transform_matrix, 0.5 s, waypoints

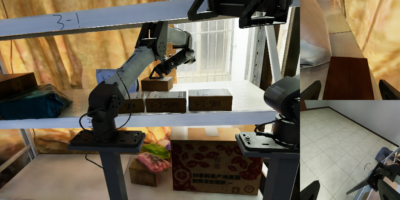R -102 -43 294, -56 72 -42, 71 67 20, 92. L 488 159 82, 26 83 -50, 97 -23 12, 91. Camera -414 5 278, 92 20 -34, 17 -98 -9
right matrix: -0.423 0.715 -0.557 -0.102 0.188 0.670 0.718 -0.043 0.886 0.199 -0.418 0.294; gripper: 0.092
left matrix: 0.019 0.966 0.259 0.488 0.508 -0.232 0.829 0.159 0.861 0.116 -0.495 0.082; gripper: 0.091

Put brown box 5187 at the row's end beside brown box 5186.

right matrix: -0.422 0.715 -0.557 -0.102 0.187 0.670 0.718 -0.043 0.887 0.199 -0.416 0.294
left matrix: 0.108 0.970 0.220 0.484 0.600 -0.239 0.763 0.142 0.792 0.050 -0.608 0.047; gripper: 0.092
